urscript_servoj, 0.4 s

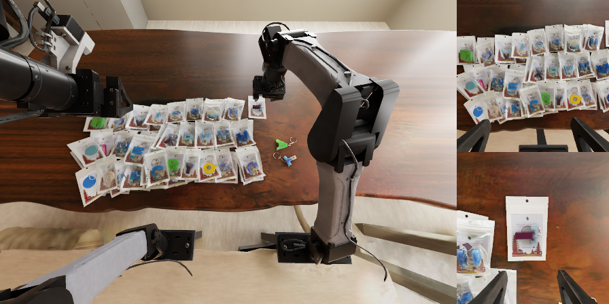R joints 15 134 124 -65 4 15, 502 -107 93, 26 0 -97, -1 -100 -1, 58. L joints 13 76 98 -84 7 11, 273 277 310, 47 1 -88, 0 -100 0, 92. Camera 53 21 567, 42 1 -91, 2 -100 0
servoj([0.2625, 2.3304, 2.1648, -1.1351, 0.0767, 0.2538]) # right
rq_move(95) # right
servoj([0.2260, 1.3218, 1.7046, -1.4596, 0.1158, 0.1982]) # left
rq_move(0) # left

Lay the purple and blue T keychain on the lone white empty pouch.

servoj([0.2525, 2.3006, 2.1426, -1.1629, 0.0664, 0.2381]) # right
rq_move(93) # right
